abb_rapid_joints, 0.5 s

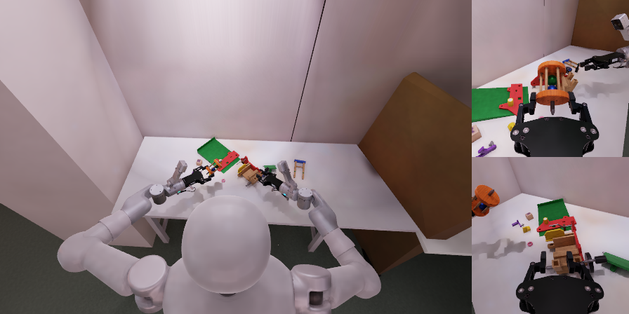R joints 30 49 -39 -97 61 19 14, 552 -124 139, 67 70 -26, 67 -72 -18, 34. L joints -71 67 93 -96 -79 -13 -23, 528 142 189, 59 -80 -10, -80 -60 4, 53. Camera -122 -31 1109, 63 4 -78, 4 -100 -1
T_ROB_R: MoveAbsJ [29.8,49.4,-39.3,-96.6,61.3,19.2,14.5], vmax, fine, tool0;
T_ROB_R: g_MoveTo 34.2;
T_ROB_L: MoveAbsJ [-70.6,66.5,93.0,-95.8,-79.1,-13.3,-22.9], vmax, fine, tool0;
T_ROB_L: g_MoveTo 53.5;

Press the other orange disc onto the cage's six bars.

T_ROB_R: MoveAbsJ [29.4,47.5,-43.4,-86.4,48.7,4.5,19.5], vmax, fine, tool0;
T_ROB_R: g_MoveTo 33.0;
T_ROB_L: MoveAbsJ [-71.5,56.1,90.5,-85.3,-75.7,0.7,-19.4], vmax, fine, tool0;
T_ROB_L: g_MoveTo 41.5;
